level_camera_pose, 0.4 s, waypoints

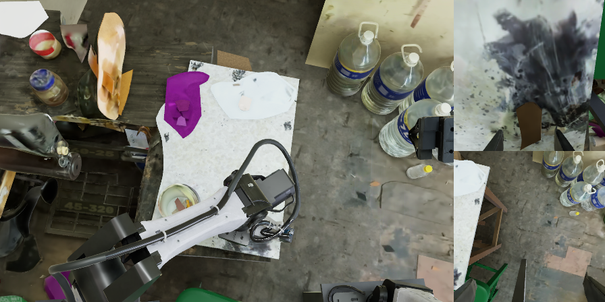R 345 585 241, -1 88 48, 100 -1 4, 92. L 12 878 141, -5 100 -1, -29 -3 -96, 42. Camera 915, -1 94 34, 100 1 0
R586646310499588548600499504092 L503720285495600499471497404042

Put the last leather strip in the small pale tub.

L503723285494600499472497404042
